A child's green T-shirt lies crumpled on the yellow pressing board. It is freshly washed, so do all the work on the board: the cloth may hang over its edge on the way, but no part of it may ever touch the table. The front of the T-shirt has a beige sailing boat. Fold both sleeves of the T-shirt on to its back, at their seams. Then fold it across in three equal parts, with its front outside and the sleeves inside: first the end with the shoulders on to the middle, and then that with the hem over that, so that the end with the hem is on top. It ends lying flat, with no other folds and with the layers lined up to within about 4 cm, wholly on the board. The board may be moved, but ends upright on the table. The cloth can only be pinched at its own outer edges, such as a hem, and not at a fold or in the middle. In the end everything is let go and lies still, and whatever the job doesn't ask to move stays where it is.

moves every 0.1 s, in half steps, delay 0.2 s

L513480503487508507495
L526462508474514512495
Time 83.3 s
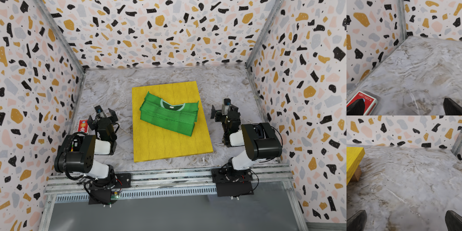C561 R566720392497526596600492505095 L399718376450520584586510549095

L538438514467522518491
L543438517460526521494
L545470508446528524492
L546490502438530526494
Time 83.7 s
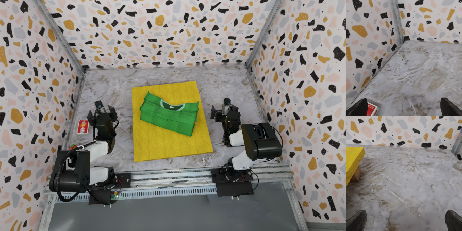C561 R566720392497526596600492505095 L402708378453521586588516544086

L549488501440532526491
L551478501444532525494
L554472502448534526492
L556472502452534525495
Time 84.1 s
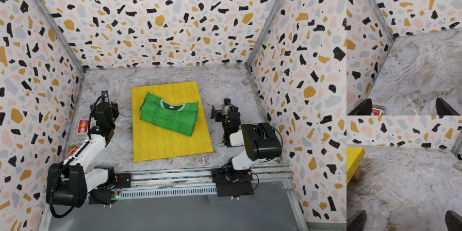C561 R566720392497526596600492505095 L409701381462536585591534526076

L558480502452536525492
L560488503452536525494
L560490503454538524492
L562488505458538524495
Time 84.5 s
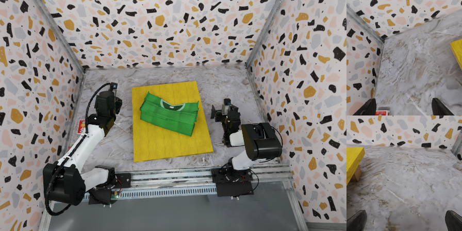C561 R566720392497526596600492505095 L417694383472549582588547502066

L562490505460538523492
L565492506460538523494
L567496506462540523492
L566498504462540523495
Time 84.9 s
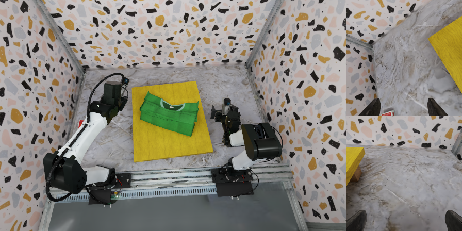C561 R566720392497526596600492505095 L427691386480562576581554477056

L566500504464540522492
L566502504464540522494
L567506506464540520492
L566508504464540520495
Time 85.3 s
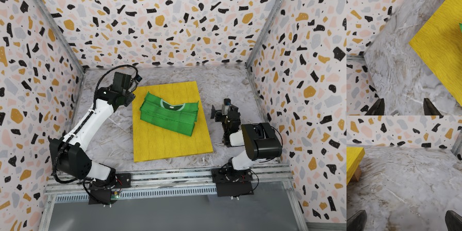C561 R566720392497526596600492505095 L437689389487573568568556453046

L566512504464540520500
L567514499462542523500
L567516499462542521500
L565520498462542521500
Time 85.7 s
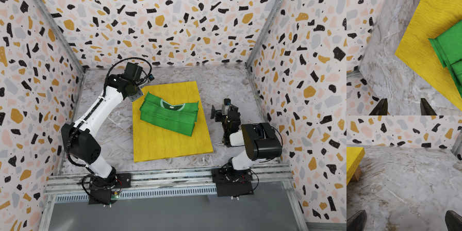C561 R566720392497526596600492505095 L448689393492582557551553432040

L563526496462540521500
L556528492465538518500
L544526486469532515500
L533524482474526512500
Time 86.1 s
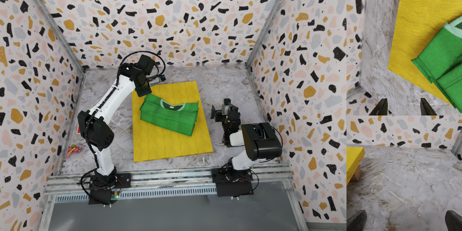C561 R566720392497526596600492505095 L459691398494589546532546417040

L527520484480520511500
L526518486483516508500
L522518489485512507500
L521518491487510505500
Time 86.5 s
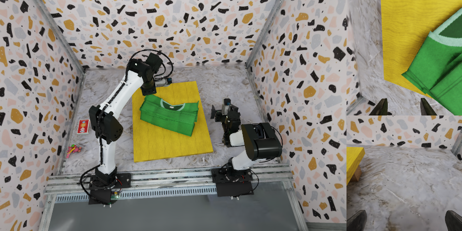C561 R566720392497526596600492505095 L465694398494592538520539410040

L517516492489508505500
L516514490489508505500
L519514492489508505500
L516512490490508502500
